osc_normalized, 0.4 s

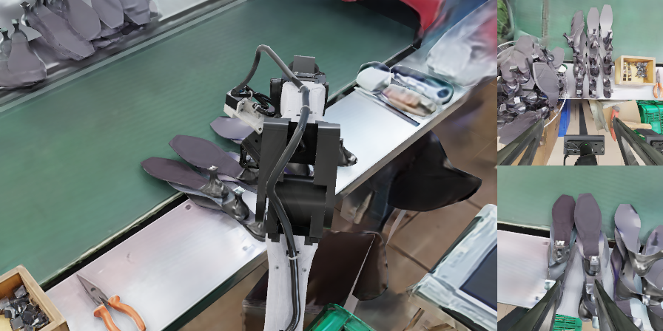R 371 -551 132, 55 9 -83, 15 -99 -1, 44. L 273 272 339, 49 -1 -87, 1 -100 2, 92. Camera -192 16 878, 51 -51 -69, -69 -72 1

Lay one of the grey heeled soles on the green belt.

[0.047, -0.117, -0.075, -0.007, -0.005, -0.012, 0.07, 0.000, 0.000, 0.000, 0.000, 0.000, 0.000, -1.00]
